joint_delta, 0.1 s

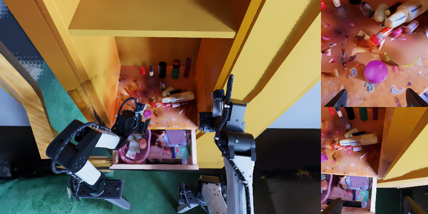R joints -3 48 62 -57 -7 -7, 245 -220 276, 74 10 -67, 13 -99 0, 75. L joints -26 92 23 37 1 0, 342 63 57, 76 -38 -52, -44 -90 0, 72. Camera -127 -37 895, 54 2 -84, 5 -100 2

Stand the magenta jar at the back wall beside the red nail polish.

R500500500500500500501 L501613554605500501501
